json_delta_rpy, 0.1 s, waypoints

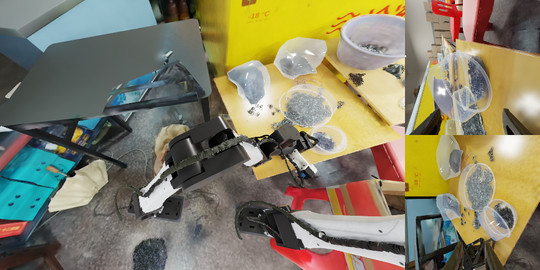R 235 -511 214, 79 22 -57, -45 -41 -79, 26. L 267 -348 49, 26 -91 -33, -13 31 -94, 68. Camera 44 -36 548, 43 15 -89, 12 -99 -11

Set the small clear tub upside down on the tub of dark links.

{"right": {"position": {"x": -0.1, "y": 0.6, "z": -0.8}, "rotation": {"roll": 0.0, "pitch": 0.1, "yaw": 0.3}, "grip": 0.27}, "left": {"position": {"x": 0.1, "y": 16.6, "z": 42.7}, "rotation": {"roll": -3.2, "pitch": -1.7, "yaw": 0.3}, "grip": 0.74}}
